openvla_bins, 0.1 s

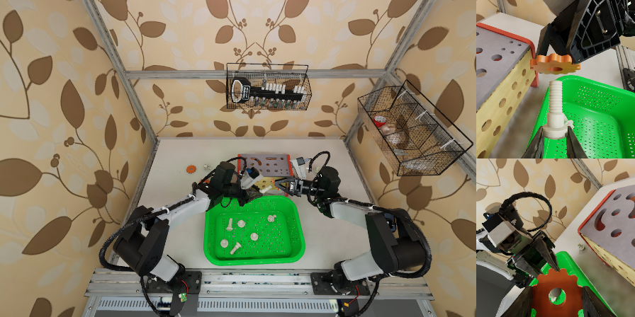R 155 97 786, -98 -13 18, 18 -1 98, 49. L 83 136 795, 89 15 43, 25 62 -74, 23. Camera 875, -1 -63 -77

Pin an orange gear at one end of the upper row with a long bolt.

128 128 128 128 128 128 17 128 127 127 128 129 127 2
